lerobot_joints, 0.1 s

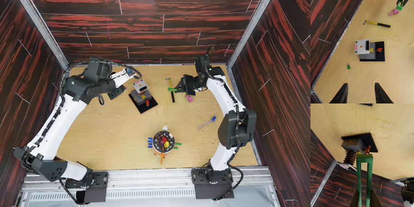R joints 9 104 94 -58 -37 95, 396 -147 204, 21 63 -75, -94 -7 -32, 15. L joints -28 86 100 -60 3 36, 341 112 331, 57 -38 -73, -79 -49 -37, 41. Camera -108 -8 936, 50 -3 -86, -3 -100 1
{"right_j1.pos": 8.5, "right_j2.pos": 103.9, "right_j3.pos": 94.1, "right_j4.pos": -58.0, "right_j5.pos": -36.5, "right_j6.pos": 95.1, "right_grip.pos": 16, "left_j1.pos": -28.2, "left_j2.pos": 85.7, "left_j3.pos": 99.9, "left_j4.pos": -60.4, "left_j5.pos": 3.5, "left_j6.pos": 36.0, "left_grip.pos": 44}

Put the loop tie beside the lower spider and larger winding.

{"right_j1.pos": 7.5, "right_j2.pos": 100.3, "right_j3.pos": 94.6, "right_j4.pos": -53.3, "right_j5.pos": -47.5, "right_j6.pos": 91.5, "right_grip.pos": 0, "left_j1.pos": -32.4, "left_j2.pos": 87.6, "left_j3.pos": 102.9, "left_j4.pos": -55.1, "left_j5.pos": 4.4, "left_j6.pos": 40.7, "left_grip.pos": 45}
